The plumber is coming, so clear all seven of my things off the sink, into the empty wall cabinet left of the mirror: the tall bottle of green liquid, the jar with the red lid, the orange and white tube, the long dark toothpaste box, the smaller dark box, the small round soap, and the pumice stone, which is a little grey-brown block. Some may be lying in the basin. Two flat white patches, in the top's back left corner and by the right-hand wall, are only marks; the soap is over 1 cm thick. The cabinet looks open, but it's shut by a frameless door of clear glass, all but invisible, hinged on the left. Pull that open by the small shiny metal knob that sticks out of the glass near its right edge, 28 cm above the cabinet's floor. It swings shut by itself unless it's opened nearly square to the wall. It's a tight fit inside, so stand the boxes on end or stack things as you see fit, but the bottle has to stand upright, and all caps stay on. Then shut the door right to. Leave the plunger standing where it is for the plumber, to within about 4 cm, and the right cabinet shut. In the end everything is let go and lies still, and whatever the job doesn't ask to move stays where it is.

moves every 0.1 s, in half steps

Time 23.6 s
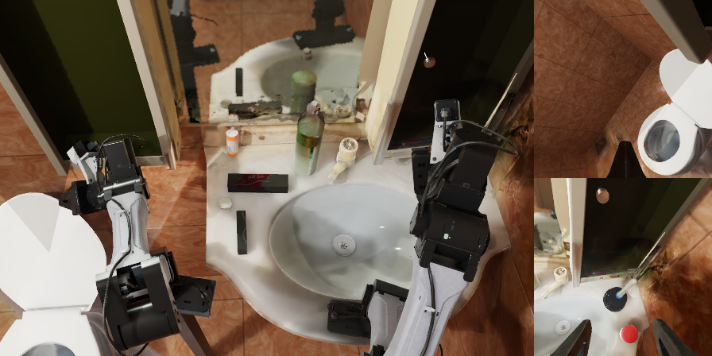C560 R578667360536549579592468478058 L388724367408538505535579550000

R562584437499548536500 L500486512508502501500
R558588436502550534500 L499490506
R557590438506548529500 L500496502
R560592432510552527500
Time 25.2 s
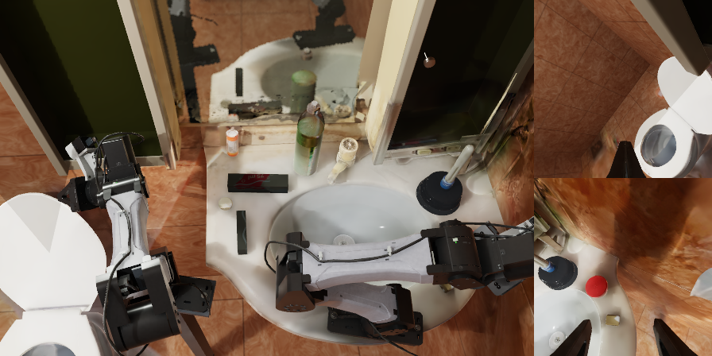C560 R607701330564567538551501414058 L388722368408537507535577553000

R495498507499494496500
R496496502
R498498502
R498500500
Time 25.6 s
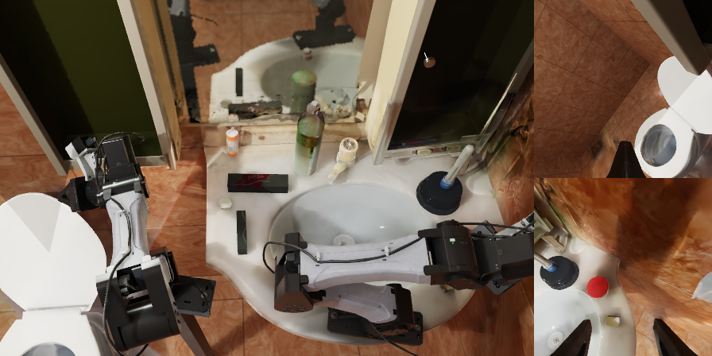C560 R606701331564566539553500415058 L388722368408537507535577553000

hold
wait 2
L511498489506494501500
L521494477510488503500
L539492475516488500500
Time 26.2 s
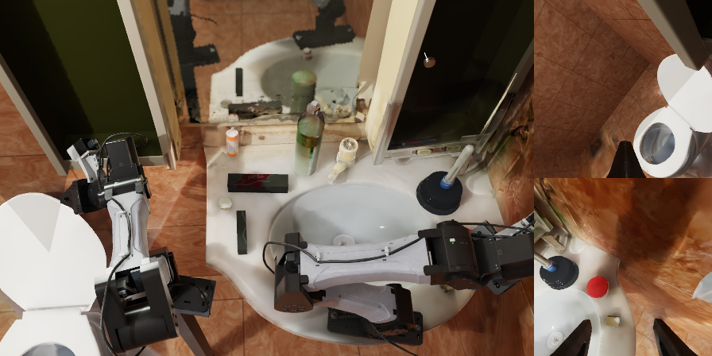C560 R606701331564566539553500415058 L390722367408538507535576555000

L549488475518490498500
L567498485519502491500
L582510491516512486500
L601526505518530482500
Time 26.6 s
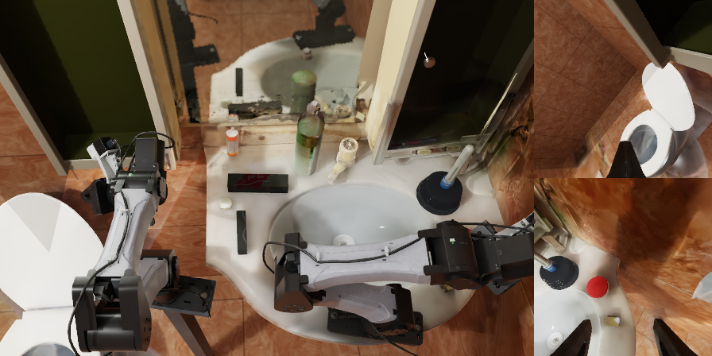C560 R606701331564566539553499415058 L403722370411542519545568558000

L611534514521540479500
L618540525527546474514
L621548533530546470511
L630556538530548466523
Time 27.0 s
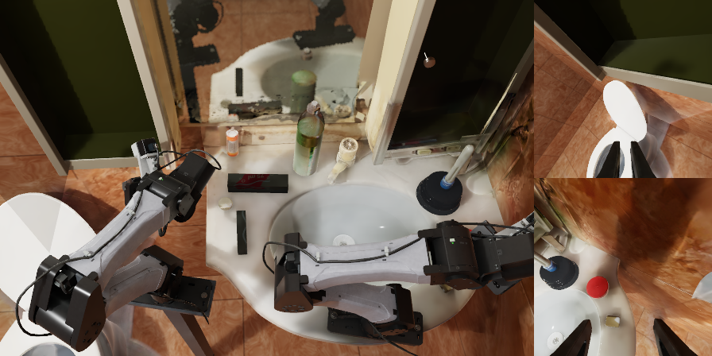C560 R606701331564566539553499415058 L425724379428545553569552549014

L638562541530550466515
L655558546531554462525
L668554553533556461517
L666546551532552464524
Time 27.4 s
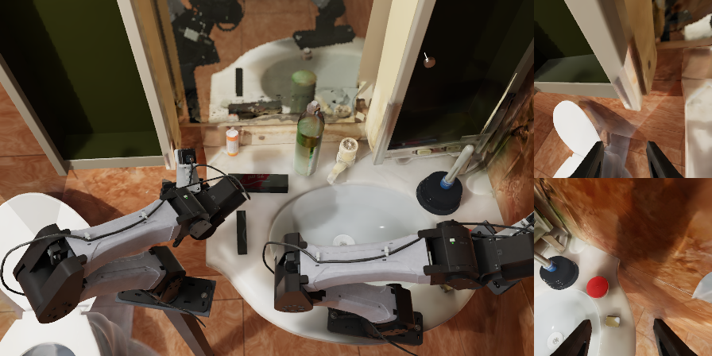C560 R606701331564566539553499415058 L450731386457544579589533530044

L658538552530548466516
L634522555528542468509
L616510558528538470500
L599498560529536472500
